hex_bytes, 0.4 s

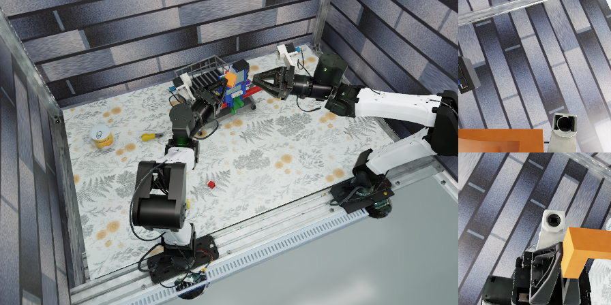R 76 607 688, -99 -8 13, -1 89 46, 26. L -16 635 705, 58 -27 77, 5 -93 -36, 14. Camera 955, 0 81 59, 100 0 0

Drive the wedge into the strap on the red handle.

800800800800800800BA87F28048057F87ED805EA4
